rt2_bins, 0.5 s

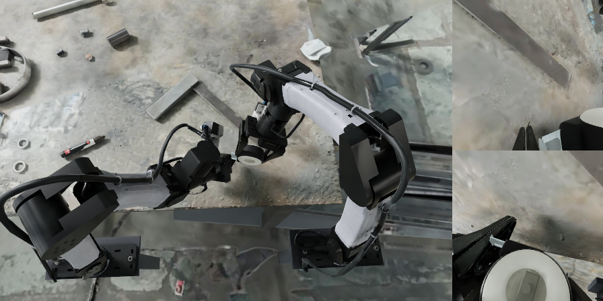R 233 -91 93, -38 38 -84, -21 -92 -32, 66. L 241 -44 34, 44 -62 -64, -29 -78 56, 0. Camera -35 -13 881, 34 -2 -94, -4 -100 1

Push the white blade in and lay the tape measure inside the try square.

0 128 129 129 130 129 127 102 129 128 127 128 129 128 255
